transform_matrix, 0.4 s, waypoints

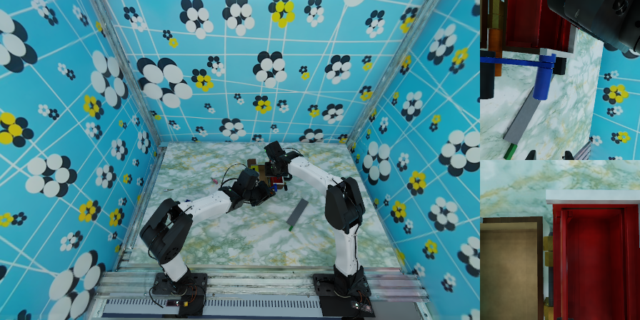R 461 -81 104, 48 5 -88, 2 -100 -5, 3. L 310 -55 147, 32 -77 -56, 10 -56 82, 19. Camera -118 69 883, 64 1 -77, 1 -100 -1
right matrix: 0.879 0.022 0.475 0.461 -0.004 -0.999 0.053 -0.081 0.476 -0.048 -0.878 0.104; gripper: 0.003
left matrix: 0.944 0.097 0.316 0.310 0.314 -0.562 -0.766 -0.055 0.103 0.822 -0.561 0.147; gripper: 0.019

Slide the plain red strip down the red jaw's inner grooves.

right matrix: 0.885 0.021 0.465 0.460 -0.002 -0.999 0.049 -0.082 0.466 -0.044 -0.884 0.099; gripper: 0.000
left matrix: 0.944 0.097 0.315 0.310 0.314 -0.562 -0.765 -0.055 0.103 0.821 -0.561 0.147
